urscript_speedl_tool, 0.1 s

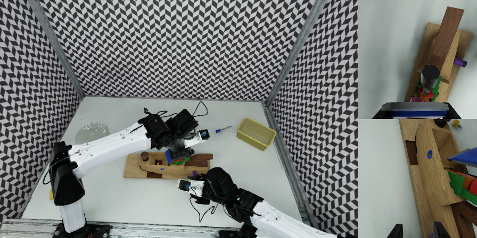R 49 721 283, -64 60 48, 24 -44 86, 33. L 22 628 386, 29 89 35, 26 28 -92, 52. Camera 817, 1 76 65, 100 -1 0

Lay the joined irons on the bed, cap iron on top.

speedl(in_tool([0.000, 0.000, 0.000, 0.00, 0.00, 0.00]), a=5) # right
rq_move(164) # right
speedl(in_tool([-0.017, -0.013, 0.022, 0.00, 0.02, 0.02]), a=5) # left
rq_move(226) # left
